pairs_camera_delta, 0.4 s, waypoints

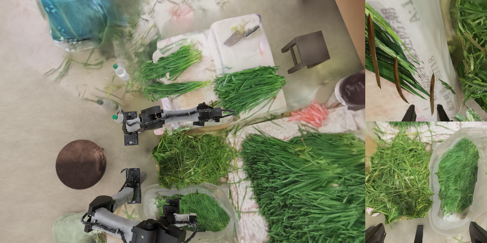R -13 400 832, 44 4 90, 6 100 -8, 93. L 92 -19 1112, -2 8 100, -13 99 -8, 25. Camera 1439, 1 -8 -100

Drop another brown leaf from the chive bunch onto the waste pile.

L: position x=-9 y=+4 z=+9 rotation rx=-0.1 ry=-0.3 rz=-0.5 grip=+1
